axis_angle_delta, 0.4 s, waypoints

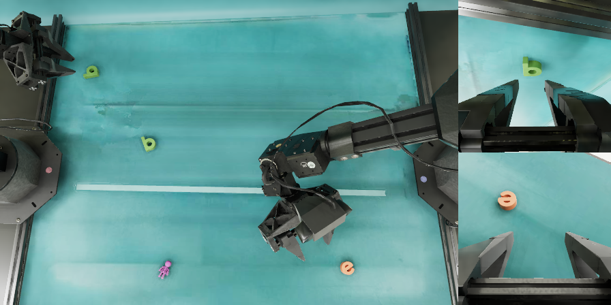R -144 -146 51, -70 -42 -58, -53 85 2, 46. L 241 376 53, 12 -49 -87, 97 24 0, 23. Camera -137 11 692, 27 1 -96, 0 -100 -1

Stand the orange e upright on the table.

right position: -1.4 -4.5 -0.9; rotation: -0.66 0.01 -0.76 0.7; gripper: 4.5
left position: -0.9 -1.0 -2.1; rotation: -0.02 0.51 -0.86 1.8; gripper: 2.2
